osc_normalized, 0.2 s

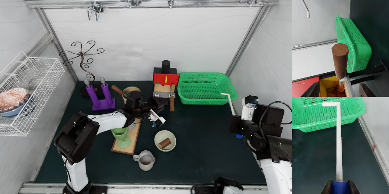R 243 -361 262, 73 -18 -66, -24 -97 0, 22. L 390 -69 176, 36 -90 -23, 3 25 -97, 54. Camera -78 14 792, 65 1 -76, 1 -100 -1

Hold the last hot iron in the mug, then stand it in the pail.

[0.000, 0.000, 0.000, 0.000, 0.000, 0.000, 1.00, 0.047, -0.078, -0.024, 0.008, 0.019, 0.026, -0.14]
